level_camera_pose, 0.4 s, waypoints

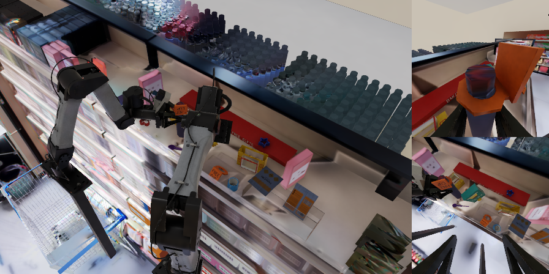R 15 744 673, 9 78 62, 98 3 -19, 79. L -96 888 881, 100 7 -7, -7 0 -100, 42. Camera 1023, 0 75 66, 100 0 0
R504686418509578562598503481079 L476722470600507493493500400042

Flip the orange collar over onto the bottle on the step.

R495689430502574567600503495064 L478723473600507496496500400000
